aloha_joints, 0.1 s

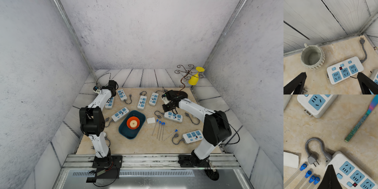R joints 22 103 76 -43 1 1, 382 -157 96, 33 12 -94, 34 -94 0, 0. L joints -2 113 97 -53 -46 -66, 449 415 181, 29 71 -65, 94 -32 7, 95. Camera -55 60 801, 66 0 -75, -1 -100 0
[-0.028, 1.967, 1.695, -0.919, -0.795, -1.149, 1.00, 0.379, 1.797, 1.330, -0.753, 0.011, 0.021, 0.00]

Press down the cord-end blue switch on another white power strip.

[-0.028, 1.967, 1.695, -0.919, -0.795, -1.149, 1.00, 0.343, 1.760, 1.264, -0.819, 0.002, 0.008, 0.00]
